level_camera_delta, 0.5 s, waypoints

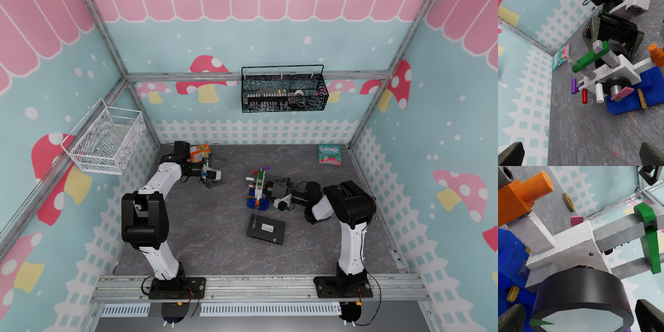R 105 791 500, -92 7 38, 11 -90 42, 92. L -104 675 517, 92 35 19, -13 70 -70, 93. Camera 876, 0 78 63, 100 0 0

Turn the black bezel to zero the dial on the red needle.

R499499501500500500498 L500500500
